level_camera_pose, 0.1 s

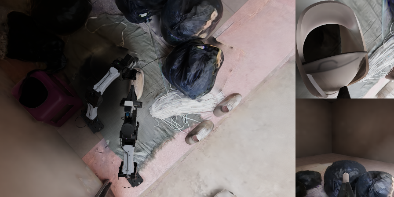R -69 865 153, 8 -34 94, 100 -2 -9, 2. L -90 1351 304, 44 87 -20, 88 -47 -10, 0. Camera 1489, 0 99 12, 100 0 0
R483716288508466594600498491002 L477838326544587480588453490000

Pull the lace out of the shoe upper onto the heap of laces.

R483711285508460591600499491000 L477840326543588481588454490000
